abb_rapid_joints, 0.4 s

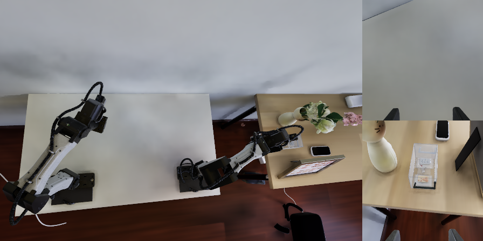R joints -67 78 60 -19 15 10, 118 -697 222, 7 -81 -58, -100 -10 1, 44. L joints -32 75 74 -64 -5 -10, 260 162 208, 38 -14 -91, -36 -93 -1, 49. Camera 4 -6 1158, 24 -21 -95, -8 -98 19
T_ROB_R: MoveAbsJ [-67.1,77.5,59.7,-19.3,14.7,9.7], vmax, fine, tool0;
T_ROB_R: g_MoveTo 44.2;
T_ROB_L: MoveAbsJ [-32.3,75.5,73.5,-64.4,-5.0,-10.3], vmax, fine, tool0;
T_ROB_L: g_MoveTo 49.2;

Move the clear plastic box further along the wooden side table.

T_ROB_R: MoveAbsJ [-63.6,66.5,49.6,-7.7,20.8,9.0], vmax, fine, tool0;
T_ROB_R: g_MoveTo 45.5;
T_ROB_L: g_MoveTo 49.6;
